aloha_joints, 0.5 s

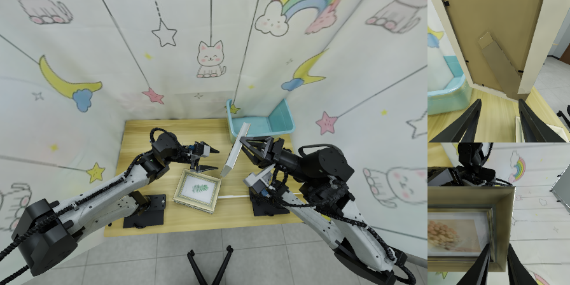R joints 36 33 46 -14 -24 -88, 162 -108 372, 50 87 -2, 4 0 100, 26. L joints -46 74 37 23 53 8, 145 -35 234, -17 -97 -14, -99 17 4, 60. Camera 46 -1 722, 33 -6 -94, -7 -100 4
[-0.805, 1.291, 0.648, 0.405, 0.924, 0.148, 0.64, 0.626, 0.568, 0.795, -0.247, -0.424, -1.537, 0.28]

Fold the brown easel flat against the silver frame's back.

[-0.672, 1.141, 0.664, 0.030, 1.025, 0.168, 0.72, 0.640, 0.506, 0.856, -0.633, -0.249, -1.271, 0.00]
